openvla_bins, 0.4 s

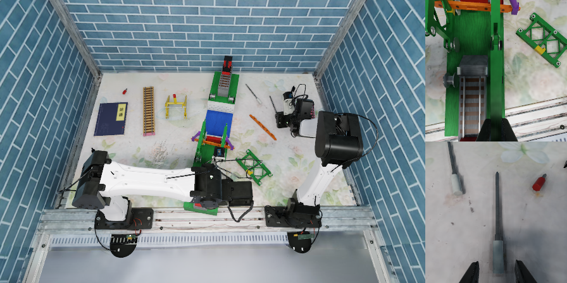R 311 -119 1056, -15 -32 94, 98 -13 12, 36. L 11 130 740, 8 -2 100, 98 15 -8, 11. Camera 890, 2 -49 -87

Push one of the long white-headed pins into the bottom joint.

127 130 138 128 128 128 99 128 128 128 128 128 128 0
